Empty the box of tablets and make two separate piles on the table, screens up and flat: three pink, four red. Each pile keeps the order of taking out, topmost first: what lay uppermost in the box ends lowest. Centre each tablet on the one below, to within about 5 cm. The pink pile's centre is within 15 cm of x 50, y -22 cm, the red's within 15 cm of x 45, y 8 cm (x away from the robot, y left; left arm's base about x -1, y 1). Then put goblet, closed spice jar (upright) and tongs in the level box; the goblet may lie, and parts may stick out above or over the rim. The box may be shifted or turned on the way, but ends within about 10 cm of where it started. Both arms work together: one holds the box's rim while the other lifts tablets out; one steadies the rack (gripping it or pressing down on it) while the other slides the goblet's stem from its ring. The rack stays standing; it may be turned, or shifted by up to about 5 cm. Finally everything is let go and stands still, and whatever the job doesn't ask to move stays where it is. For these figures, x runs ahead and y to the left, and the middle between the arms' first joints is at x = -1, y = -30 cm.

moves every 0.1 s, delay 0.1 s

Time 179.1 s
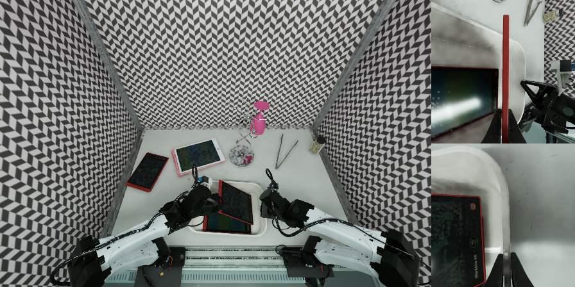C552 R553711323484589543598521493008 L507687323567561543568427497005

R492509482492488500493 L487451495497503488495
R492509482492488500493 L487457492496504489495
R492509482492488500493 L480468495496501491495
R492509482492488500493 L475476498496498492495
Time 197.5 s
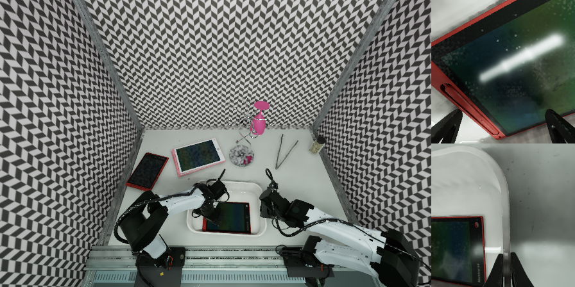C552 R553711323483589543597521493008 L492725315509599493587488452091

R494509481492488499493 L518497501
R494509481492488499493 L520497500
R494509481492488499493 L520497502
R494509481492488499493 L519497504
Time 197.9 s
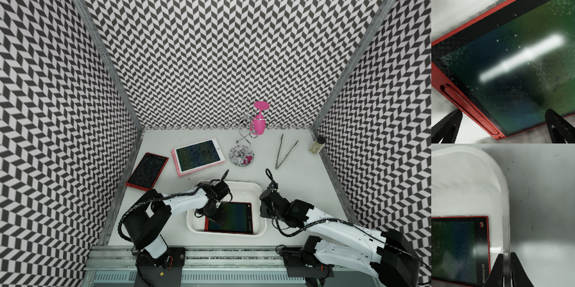C552 R553711323483589543597521493008 L495725315509599493587489452091

R494509481492488499493 L519497505
R494509481492488499493 L519497506
R494509481492488499493 L519497505
R494509481492488499493 L518497505
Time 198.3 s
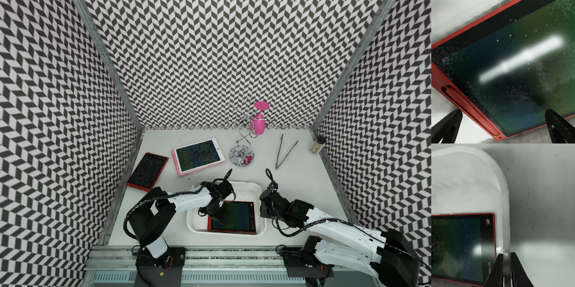C552 R553711323483589543597521493008 L498725317508599493587489452091

R494509481492488499493 L516497503
R494509481492488499493 L517497503
R494509481492488499493 L519496504500500497500
R494509482492488499493 L520496504501501496500
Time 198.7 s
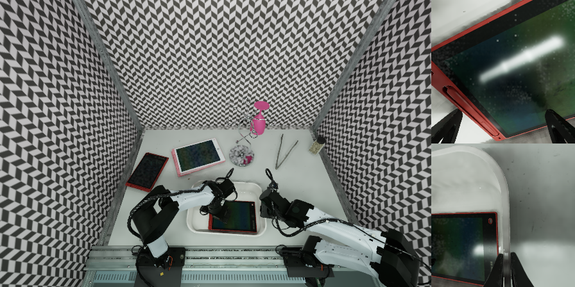C552 R553711323483589543597521493008 L499725318507600493588491453091

R494509481492488499493 L519496502501501495500
R494509481492488499493 L518496500500501495500
R494509481492488499493 L518496500500501494500
R494509481492488499493 L518496500500501494500
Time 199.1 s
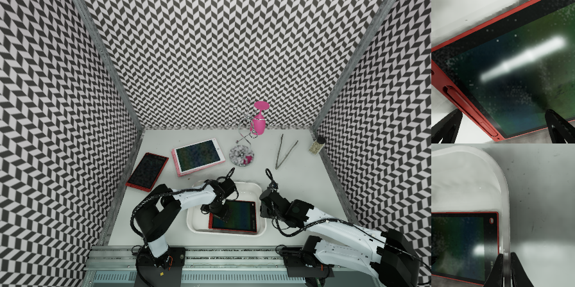C552 R553711323483589543597521493008 L500725319505600493588492454091

R494509481492488499493 L518496500501501494500
R494509481492488499493 L517496500501501494500
R494509481492488499493 L517495500500501494500
R494509481492488499493 L516495500500501493500
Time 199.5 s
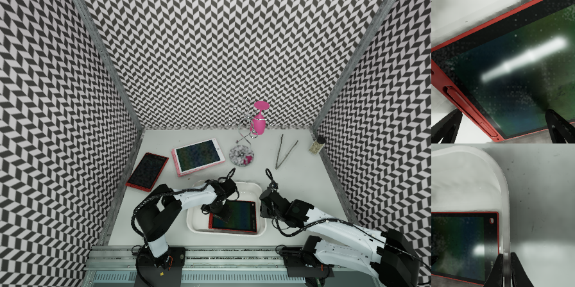C552 R553711323483589543597521493008 L500725319504600494588493454091

R494509481492488499493 L515495499500501493500
R494509482492488499493 L514496498499501493500
R494509482492488499493 L514495498499501493500
R494509481492488499493 L514495498499502493500
R494509482492488499493 L514495498499502493500
R494509482492488499493 L514496498499502493500
R494509481492488499493 L514495498499501493500
R494509482492488499493 L514495498499501493500
R494509482492488499493 L514496498499501493500
R494509481492488499493 L514495498499502493500
R494509481492488499493 L514495498499502493500
R494509481492488499493 L516494496498502492500
R494509482492488499493 L517493494496502491500
R494509482492488499493 L517491497498501491500
R494509481492488499493 L518488499499499491500
R494509481492488499493 L522483505505498489500
R494509482492488499493 L526478511510497487500
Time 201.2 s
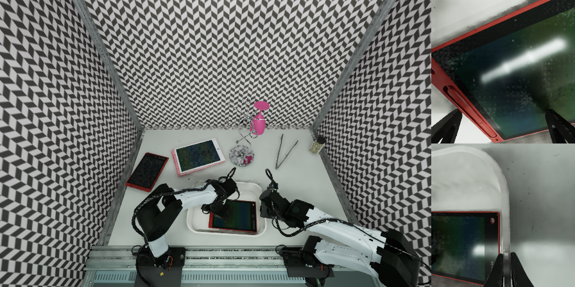C552 R553711323483589543597521493008 L500725319504600494589494454091

R494509482492488499493 L527473512517496484500
R494509482492488499493 L527468513522496482500
R494509482492488499492 L526468507524498480500
R494509482492488500493 L527470506525498479500
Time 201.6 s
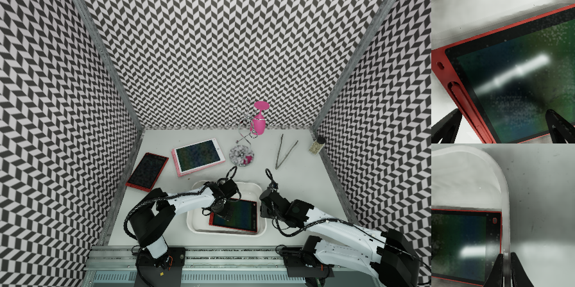C552 R553711323484589542598521493008 L502721321508599509590496457091

R494509482492488499492 L526472507525498478500
R493509482492488500492 L526471507524498477500
R493509482492488499493 L525470508524498476500
R493509482492488500492 L525469508525497476500
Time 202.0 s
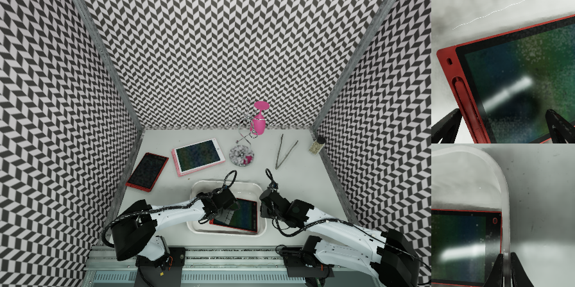C552 R553711323484589542598521493008 L503716321518593531590497457091

R493509482492488500493 L525469507524495474500
R493509482492488500493 L524469507523493473500
R493509482492488500492 L521472503517491472500
R493509482492488500493 L519476498511490472500
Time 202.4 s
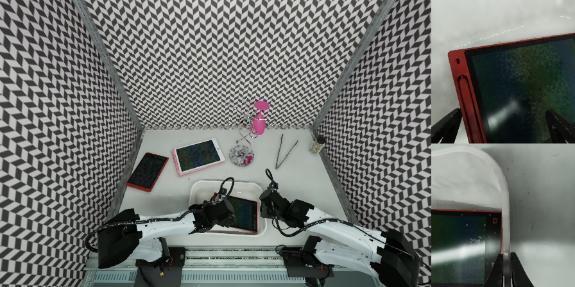C552 R553711323484589542598521493008 L504712321527582551591495460091

R493509482492488500493 L515479496504488474500
R493509482492488500492 L511482495499487476500
R493509482492489500492 L514477497495486475500
R493509482492489500492 L517473498493486473500
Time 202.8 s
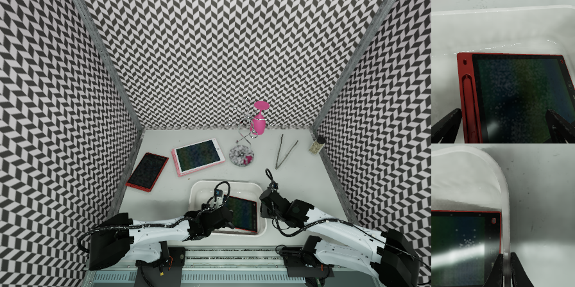C552 R553711323484589542598521494008 L505708321532573560594483470091

R493509482492489500493 L519469499492487472500
R493509482492489500492 L522464500491487471500
R493509482492489500492 L525462498490490470500
R493509482492489500492 L525465496488492470500
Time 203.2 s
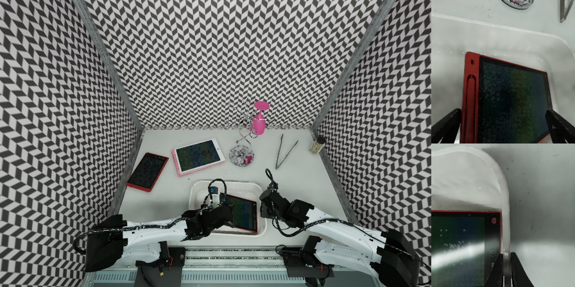C552 R553711323484589542598521494008 L506703322535570563593467484091

R493509482492489500492 L521470493487499473500
R493509482492489500492 L515474494487503478500
R493509482492489500492 L498479507493498484500
R493509482492489500492 L484481521498492490500
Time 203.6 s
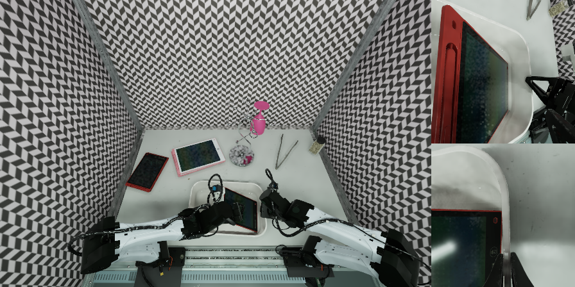C552 R553711323484589542598521494008 L518693316560564549577437489091

R493509482492489500492 L487486518499494492472
R493509482492489500492 L494490509498499492472
R493509482492489500492 L495498505497502494468
R493509482492489500492 L490504508497501495482
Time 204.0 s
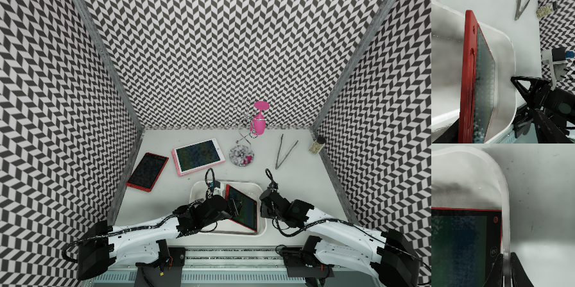C552 R553711323484589542598521494008 L519688317568559544569428491059

R493509482492489500492 L483511515498498499473
R493509482492489500492 L479517518499495502481
R493509482492489500492 L479519518501494504472
R493509482492489500492 L480521517502494505481
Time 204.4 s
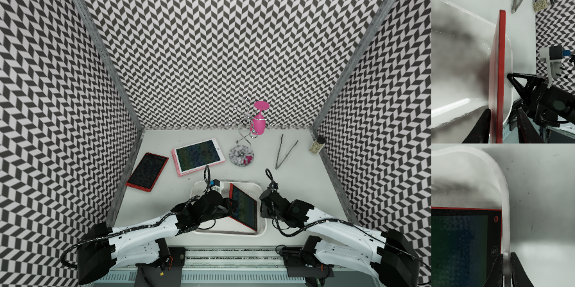C552 R553711323484589542598521494008 L519688318572558538564424493024

R493509482492489500492 L480522514503494506481
R493509482492489500492 L480522512502495505488
R493509482492489500492 L482518509501495503494
R493509482492488500492 L483516506500496502495
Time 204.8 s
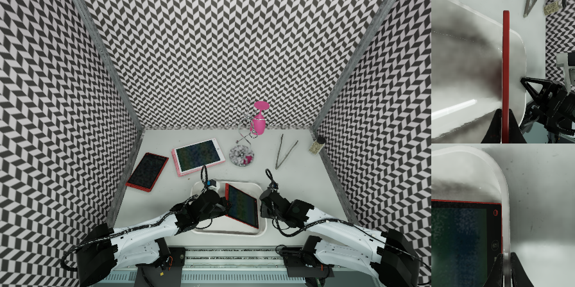C552 R553711323484589543598521493008 L515694321568561540569428495005

R493509482492488500492 L482515505499496504495
R493509482492488500492 L481515503498496506495
R493509482492488500492 L479510502498497507495
R493509482492489500492 L477506501498497507495
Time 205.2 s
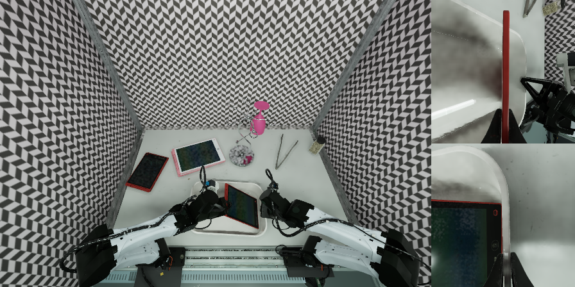C552 R553711323484589543598521493008 L514694321569561540568427495005

R493509482492488500492 L478497504500496505495
R493509482492489500492 L481488510502495502495
R493509482492489500492 L483490514504493502495
R493509482492489500492 L485492515505493502495
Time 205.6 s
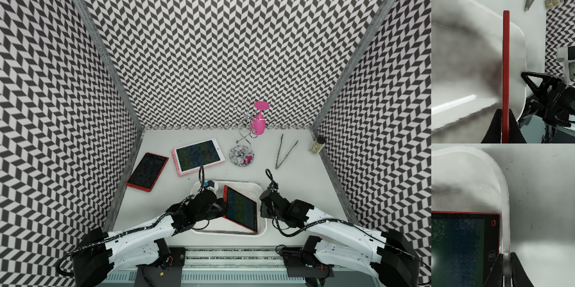C552 R553711323484589543598521493008 L513693318570562536568427495005

R493509482492488500492 L485496514504493503495
R493509482492488500493 L485497514504493503495
R493509482492488500492 L486496514504493502495
R493509482492489500492 L486496515505493502495
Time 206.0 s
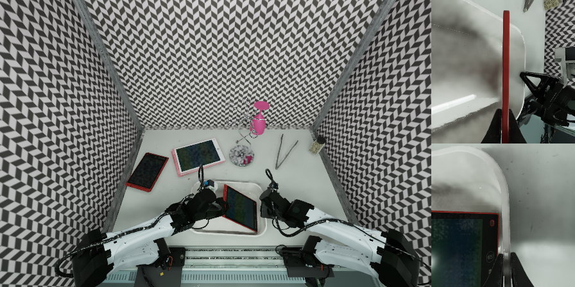C552 R553711323484589543598521493008 L512692319570562536568427495005

R493509482492489500492 L488497512504494502495
R493509482492488500492 L491498509504495502495
R493509482492489500493 L494501506502496502495
R493509482492489500492 L497501504
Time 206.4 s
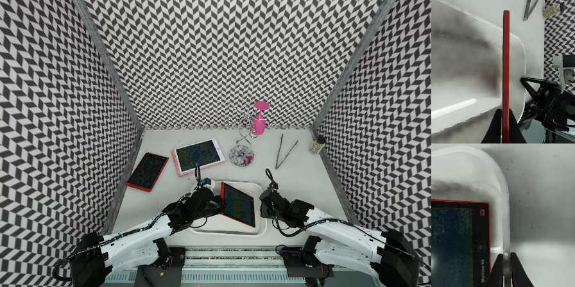C552 R553711323484589543598521494008 L510691321568561541569427496005

R493509482492489500492 L498501502
R493509482492489500493
R493509482492488500492
R493509482492489500492
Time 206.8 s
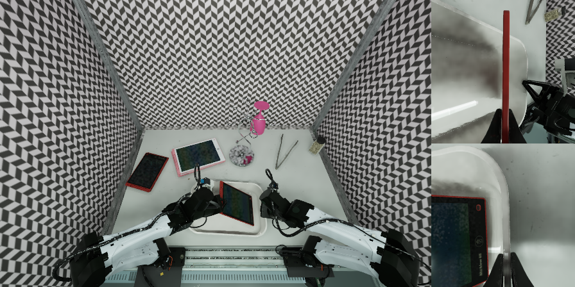C552 R553711323484589543598521494008 L509691322566562542570428496005

R493509482492489500492
R493509482492489500492 L497491497498501498495
R493509482492489500493 L492481495497502496495
R493509482492489500492 L489465495497502492495
R493509482492489500492 L488455494497503489495
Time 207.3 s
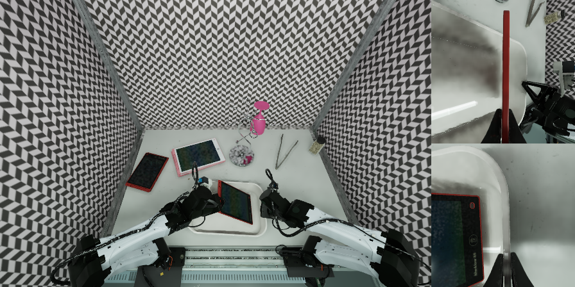C552 R553711323484589543598521494008 L507688323566561543569427498005

R493509482492488500492 L488454493497504488495
R493509482492489500493 L488457492496504489495
R493509482492489500493 L482468495496502491495
R493509482492489500492 L477474498496499492495
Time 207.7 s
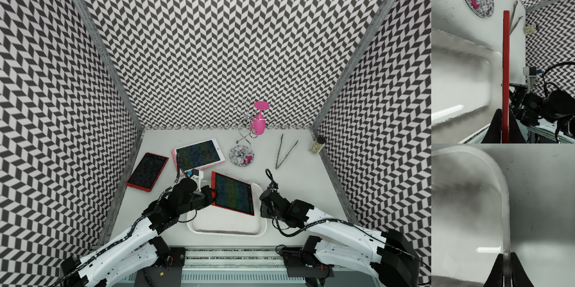C552 R553711323484589543598521494008 L501671325573551546558419498005

R493509482492489500493 L470488503497494494495
R493509482492489500493 L468496506499492495495
R493509482492489500493 L473502505499493496495
R493509482492489500493 L472510507499492497495
